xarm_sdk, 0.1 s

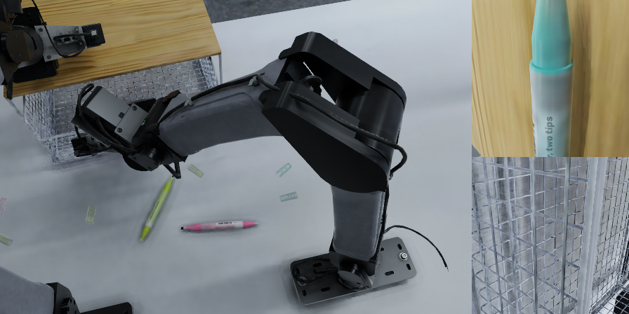R 325 58 95, 75 2 -66, 66 4 75, 25. L 445 201 200, 74 2 -68, -68 -1 -74, 12. Camera -124 -4 703, 48 -11 -87, -23 -97 0
right.set_servo_cartesian([325.1, 57.9, 95.0, 131.6, 1.2, 92.4])
right.set_gripper_position(227)
left.set_servo_cartesian([445.3, 201.1, 200.1, -132.5, 0.3, -88.9])
left.set_gripper_position(113)

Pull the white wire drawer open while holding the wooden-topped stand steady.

right.set_servo_cartesian([276.8, 53.1, 96.9, 131.1, 1.3, 91.8])
right.set_gripper_position(61)
left.set_servo_cartesian([440.4, 200.9, 192.2, -134.5, 0.4, -88.9])
left.set_gripper_position(1)
